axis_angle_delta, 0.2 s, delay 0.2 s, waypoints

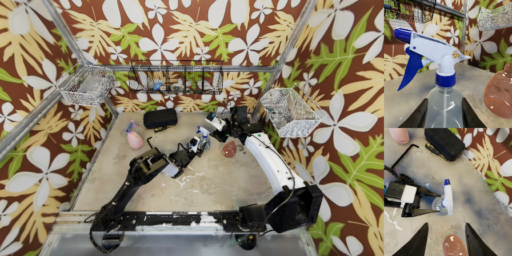R 377 -174 243, 53 46 -71, 80 -56 23, 52. L 405 -122 105, 77 -63 12, -63 -77 -1, 47. Camera -48 -54 797, 62 -1 -78, 0 -100 1

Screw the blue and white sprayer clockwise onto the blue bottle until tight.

right position: 2.6 1.4 -2.1; rotation: -0.83 0.53 0.17 21.7; gripper: 5.2
left position: -2.7 1.6 1.3; rotation: -0.08 0.15 0.98 9.0; gripper: 4.8
